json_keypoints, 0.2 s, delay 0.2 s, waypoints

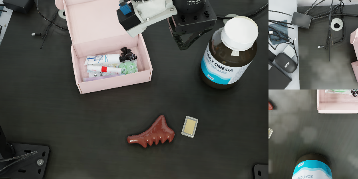R 227 -39 159, -3 -3 -100, 96 29 -4, 40. L 274 351 297, 46 -1 -89, 0 -100 1, 92. Camera -98 19 556, 46 4 -89, 9 -100 0
{"right": {"points": [230.8, -35.2, 279.1, 198.2, -48.1, 160.4, 255.5, -30.4, 157.9]}, "left": {"points": [218.9, 351.9, 403.7, 274.1, 294.7, 297.7, 274.3, 406.9, 296.7]}}

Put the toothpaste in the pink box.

{"right": {"points": [220.1, -63.9, 303.5, 190.7, -73.8, 183.7, 248.6, -55.3, 183.3]}, "left": {"points": [218.9, 351.9, 403.9, 274.3, 294.7, 298.1, 274.6, 406.9, 297.0]}}
